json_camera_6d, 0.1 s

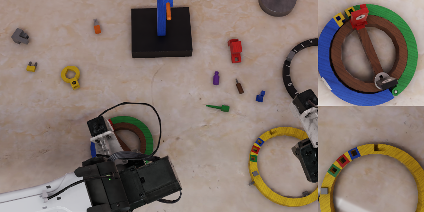R 279 82 739, -19 0 98, 90 -39 17, 24. L -72 115 761, -4 -16 99, 93 -37 -2, 0. Camera 845, 0 -39 -92
{"right": {"position": [0.279, 0.082, 0.739], "rotation": [-0.386, -0.920, -0.074, 0.904, -0.393, 0.170], "gripper": 0.024}, "left": {"position": [-0.072, 0.115, 0.761], "rotation": [-0.365, -0.917, -0.164, 0.930, -0.366, -0.021], "gripper": 0.000}}

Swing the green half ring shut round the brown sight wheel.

{"right": {"position": [0.278, 0.082, 0.739], "rotation": [-0.386, -0.919, -0.075, 0.903, -0.393, 0.171], "gripper": 0.023}, "left": {"position": [-0.071, 0.114, 0.763], "rotation": [-0.366, -0.917, -0.160, 0.929, -0.369, -0.014], "gripper": 0.000}}
